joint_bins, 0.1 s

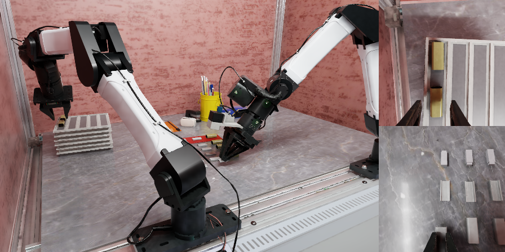R joints 55 108 58 -4 -18 -20, 214 83 30, 8 62 -78, 99 -16 -2, 13. L joints 24 140 136 -62 14 27, 535 487 118, 45 -8 -89, -12 -99 2, 37. Camera -370 485 360, 85 -42 -32, -44 -90 0

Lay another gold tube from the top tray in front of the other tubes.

128 130 127 132 127 127 18 128 126 122 134 128 128 104
